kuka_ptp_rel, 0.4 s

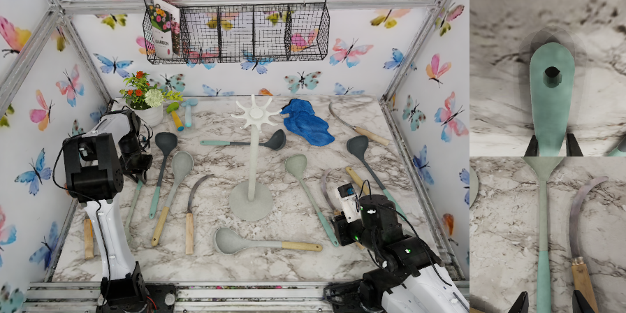R joints 16 31 19 -38 0 -1, 193 -244 89, 63 20 -75, 31 -95 0, 36. L joints 7 129 98 -72 -2 12, 365 366 15, -24 2 -97, -9 -100 0, 19. Camera -106 31 835, 56 1 -83, 0 -100 -2

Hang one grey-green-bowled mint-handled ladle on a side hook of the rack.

R: GRIP(35.7)
L: PTP_REL {A1 -1.51, A2 -7.68, A3 2.45, A4 -5.97, A5 4.23, A6 4.86}
L: GRIP(0.0)
